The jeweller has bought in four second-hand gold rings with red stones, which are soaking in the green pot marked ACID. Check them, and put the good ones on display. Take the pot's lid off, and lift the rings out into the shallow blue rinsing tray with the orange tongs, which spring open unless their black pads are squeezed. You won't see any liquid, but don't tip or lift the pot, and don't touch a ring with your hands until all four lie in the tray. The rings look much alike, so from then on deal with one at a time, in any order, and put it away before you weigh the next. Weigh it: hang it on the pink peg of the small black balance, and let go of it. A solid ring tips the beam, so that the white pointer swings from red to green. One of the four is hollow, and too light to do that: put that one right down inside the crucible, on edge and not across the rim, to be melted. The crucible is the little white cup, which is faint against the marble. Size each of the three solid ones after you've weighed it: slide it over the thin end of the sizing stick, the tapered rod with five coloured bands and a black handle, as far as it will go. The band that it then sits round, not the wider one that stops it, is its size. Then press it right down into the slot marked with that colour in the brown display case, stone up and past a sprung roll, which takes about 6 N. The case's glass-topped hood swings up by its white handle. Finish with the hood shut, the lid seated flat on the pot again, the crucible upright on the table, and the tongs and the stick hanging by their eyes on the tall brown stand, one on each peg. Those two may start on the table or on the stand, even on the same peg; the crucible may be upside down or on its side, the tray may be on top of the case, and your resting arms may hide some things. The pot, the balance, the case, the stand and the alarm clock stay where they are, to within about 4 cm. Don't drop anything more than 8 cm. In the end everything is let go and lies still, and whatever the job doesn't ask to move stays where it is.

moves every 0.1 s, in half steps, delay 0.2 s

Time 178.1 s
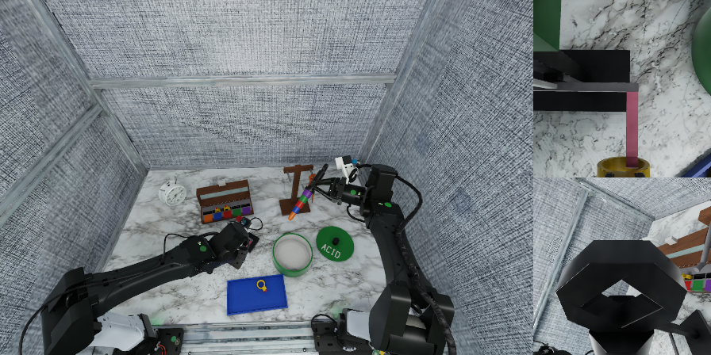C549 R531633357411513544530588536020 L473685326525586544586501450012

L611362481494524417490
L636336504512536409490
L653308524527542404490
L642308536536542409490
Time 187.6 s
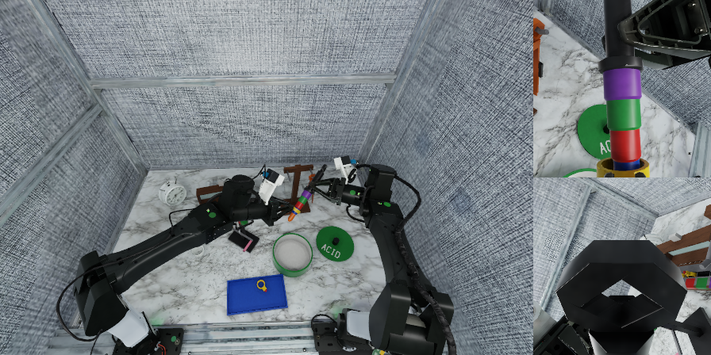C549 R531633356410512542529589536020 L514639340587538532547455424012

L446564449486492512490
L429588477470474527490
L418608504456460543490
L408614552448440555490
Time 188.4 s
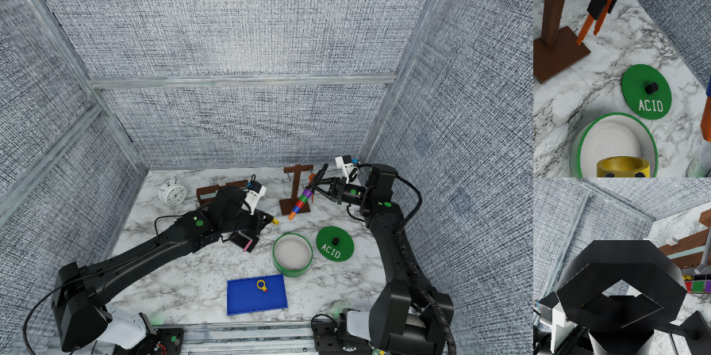C549 R531633357411512544530588536020 L498653343567561543573456448012

L376614614474430574490
L378612608477426565490
L379614601478420558490
L393614584483424546490
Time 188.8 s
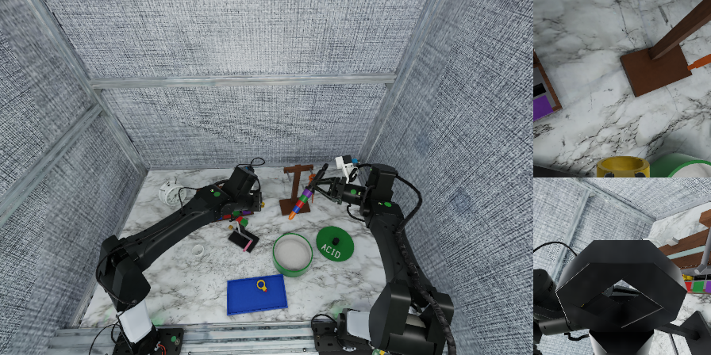C549 R531633357411512544530588536020 L487664366531578554595475481012

L407610570486430539490
L429600543489450530490
L451588528493468523490
L455588505490482520490
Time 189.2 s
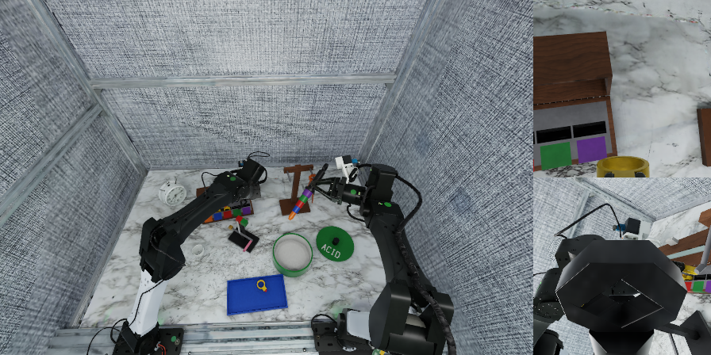C549 R531633357411512544530588536020 L478677384502582557599489513012

L457588497488488519490
L461576492487490518490
L461570486487492518490
L465558485487492518490
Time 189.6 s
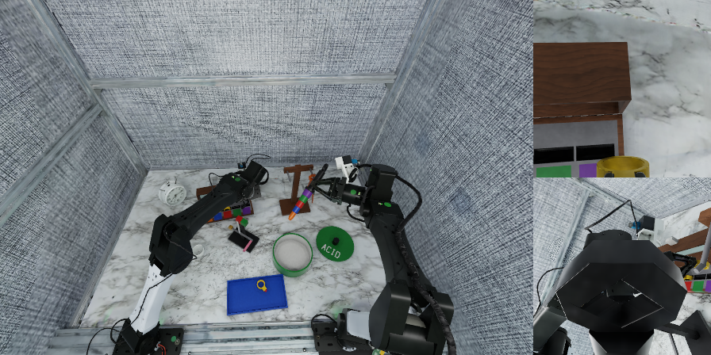C549 R531633357411512544530588536020 L476684388496582557598491519013

L465550482488492516490
L465546482488492516490
L465546482488492516490
L468542482488492516490
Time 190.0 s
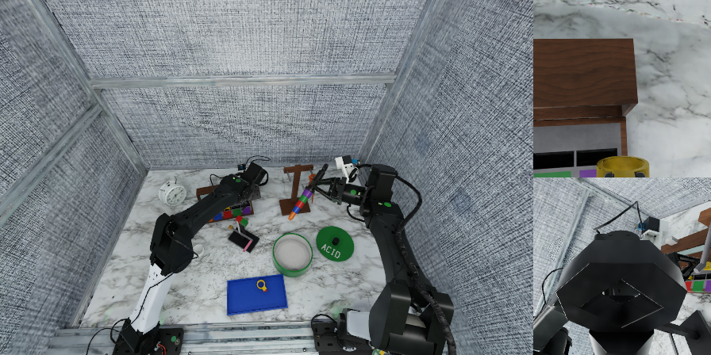C549 R531633357411512544530588536020 L475686389495583556598492520013

L474534484489494515490
L482524487492496509490
L490510491496498504490
L496500496
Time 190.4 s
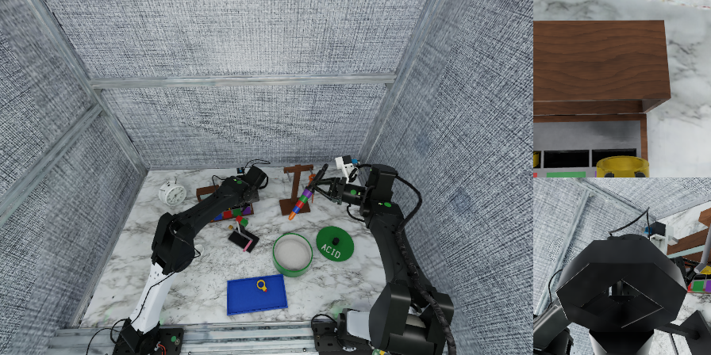C549 R531633357411512544530588536020 L472691387489584553597499523013

L499494499
L501492501
L501492501
L501492501
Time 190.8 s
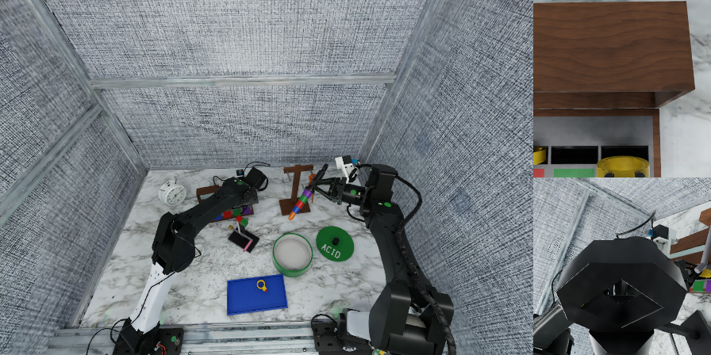C549 R531633357411512544530588536020 L471693386487585551597501523013

L501492501
L501492501
L501492501
L503492503
L504492501
L504492501
L503492503
L503492503
L503492503
L503492503
L504496501
L504500504
L507506504
L506512503
L506518503
L504526501
L503522500
L503518500
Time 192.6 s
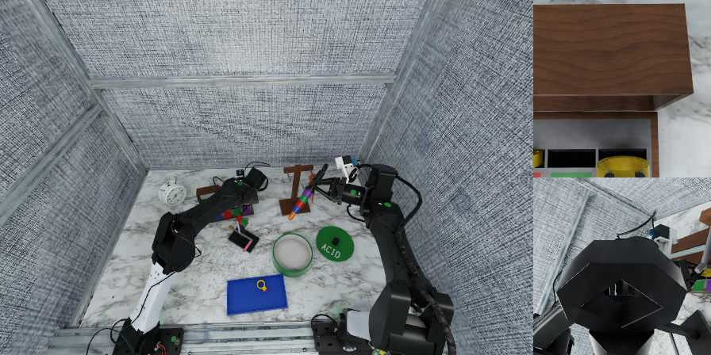C549 R531633357411512544530588536020 L471693387487585552597500523013

L503514500
L503510500
L503512500
L501512499
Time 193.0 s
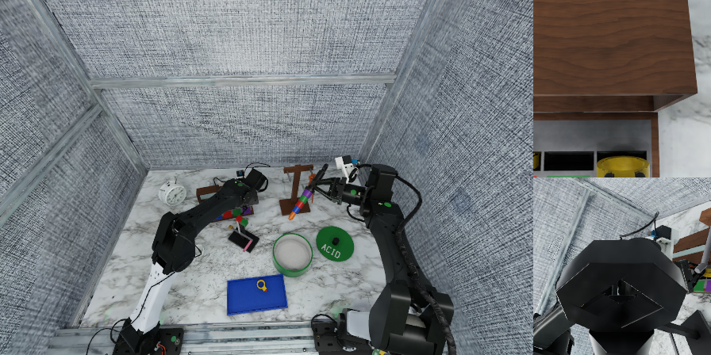C549 R531633357411512544530588536020 L471694387488584552597500523012

L501512499
L501510499
L501508499
L501508499
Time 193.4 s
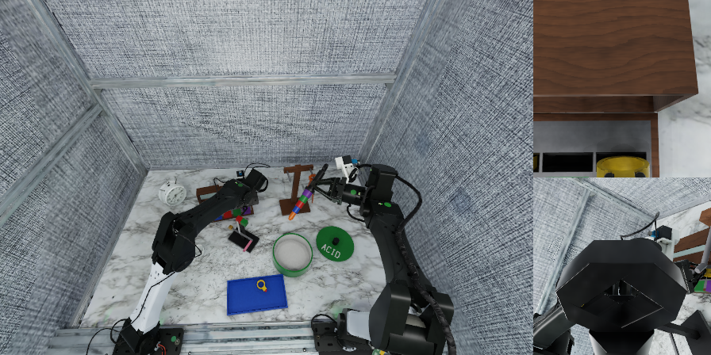C549 R531633357411512544530588536020 L471695387488584552597500523012

L501508499
L501508499
L501508499
L501508499
L501506499
L501506499
L501506499
L501506499
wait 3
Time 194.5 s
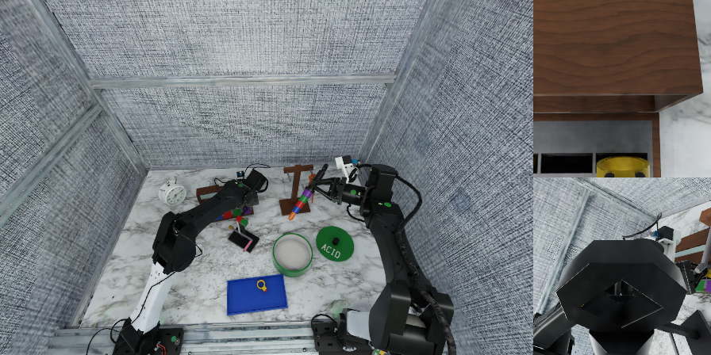C549 R531633357411512544530588536020 L471696387487585552597500523012

hold
L500504500
L499510499
L499512499
L500518497
L500518497
L500518497
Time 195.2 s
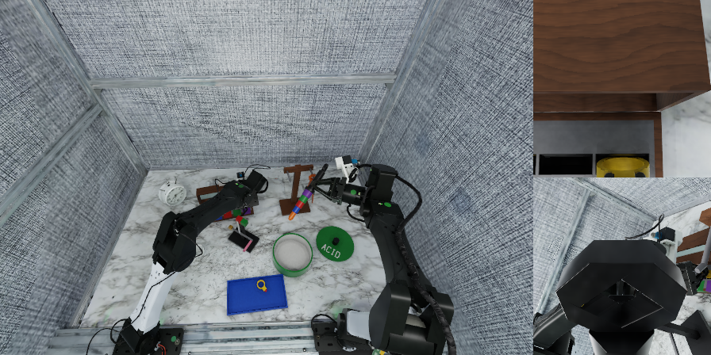C549 R531633357411512544530588536020 L471697387487585552597500523012

L500518497
L498516496
L498516496
L498518496
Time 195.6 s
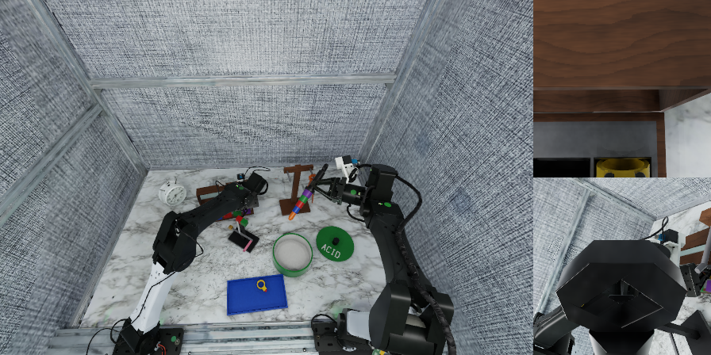C549 R531633357411512544530588536020 L471699387487584552597500523012

L500500500
L500500500500500500490
hold
hold
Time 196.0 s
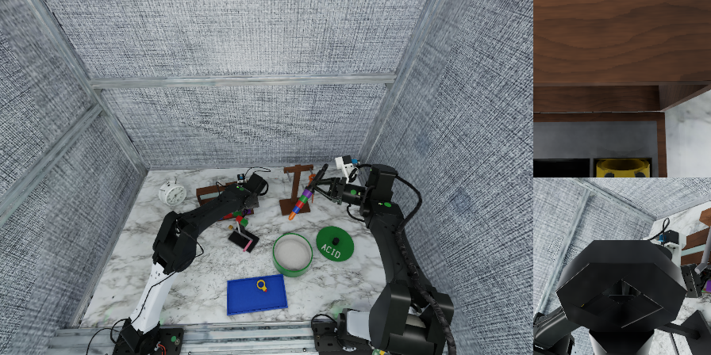C549 R531633357411512544530588536020 L471700387487584553597501524012

R506526529521528471490
R513550560542556441490
R508570569557574419490
R499570569563578409490
R502562564565578410490
R512548562565578413490
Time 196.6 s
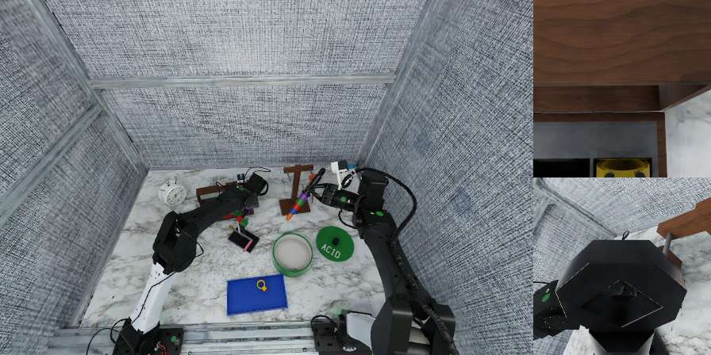C549 R529643360425525561556573539020 L471700387487584553597501524012

R517534553562578419490
R518520546561578423490
R507514534556570435490
R497516527547564445490
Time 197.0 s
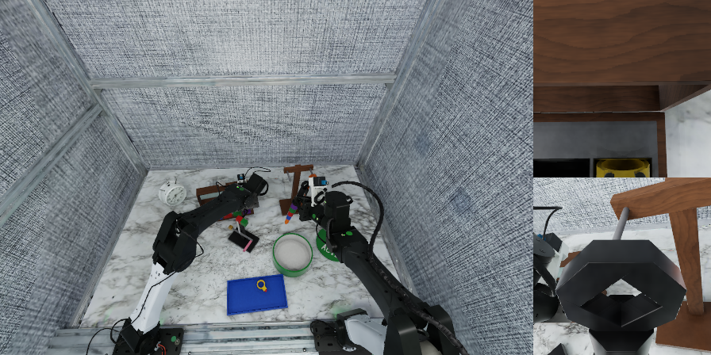C549 R523659362456536582589531533020 L471700387487584553597501524012

R495512539532544467490
R491500551521528486490
R504478555518518500490
R504462552517512508490
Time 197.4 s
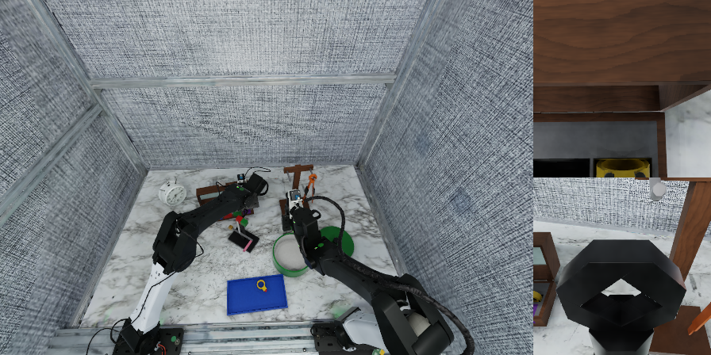C549 R516670363481535592598499521020 L471700387487584553597501524012

R508448551519512509490
R508446551519512509490
R504454541517508508490
R500460530517506508490
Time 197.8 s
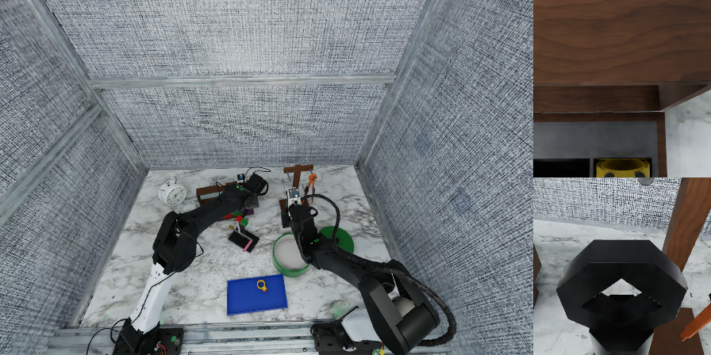C549 R518672368485536592598497517020 L471700387487584553597501524012

R498462523516506506490
R497462521515506508490
R497464521515506508490
R497464521515506508490
